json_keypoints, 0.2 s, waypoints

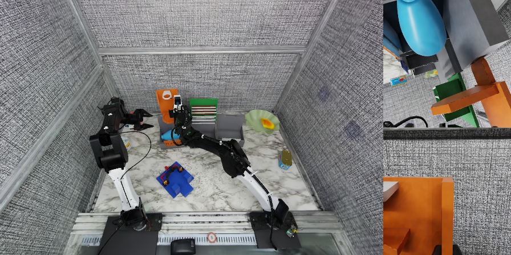R 538 138 294, 96 11 25, 11 -99 0, 7. L 466 294 208, 36 -77 -53, 91 17 37, 60. Camera -156 56 856, 66 1 -75, -1 -100 -2
{"right": {"points": [422.2, 125.6, 263.9, 536.2, 151.8, 294.1, 539.2, 125.1, 294.1]}, "left": {"points": [422.8, 385.8, 271.4, 502.0, 300.2, 222.6, 429.4, 286.9, 192.8]}}

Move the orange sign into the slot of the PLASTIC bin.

{"right": {"points": [425.1, 127.6, 233.4, 540.4, 150.4, 259.6, 542.4, 130.5, 260.3]}, "left": {"points": [422.8, 385.9, 271.4, 502.2, 300.2, 222.9, 429.5, 286.9, 193.0]}}
